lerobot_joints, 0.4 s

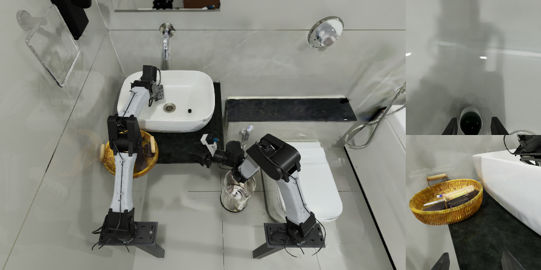R joints 40 127 45 77 -30 4, 322 72 84, 33 94 -8, 93 -34 -12, 52. L joints -5 148 137 -41 -7 -9, 646 278 87, 62 7 -78, 11 -99 0, 34. Camera -151 20 905, 56 1 -83, 1 -100 -1
{"right_j1.pos": 39.9, "right_j2.pos": 127.0, "right_j3.pos": 45.2, "right_j4.pos": 76.6, "right_j5.pos": -30.2, "right_j6.pos": 4.1, "right_grip.pos": 55, "left_j1.pos": -4.6, "left_j2.pos": 147.9, "left_j3.pos": 136.6, "left_j4.pos": -40.8, "left_j5.pos": -6.8, "left_j6.pos": -9.1, "left_grip.pos": 36}

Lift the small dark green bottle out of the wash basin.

{"right_j1.pos": 39.9, "right_j2.pos": 127.0, "right_j3.pos": 45.2, "right_j4.pos": 76.6, "right_j5.pos": -30.2, "right_j6.pos": 4.1, "right_grip.pos": 55, "left_j1.pos": -4.6, "left_j2.pos": 148.0, "left_j3.pos": 136.6, "left_j4.pos": -41.2, "left_j5.pos": -6.9, "left_j6.pos": -9.1, "left_grip.pos": 29}
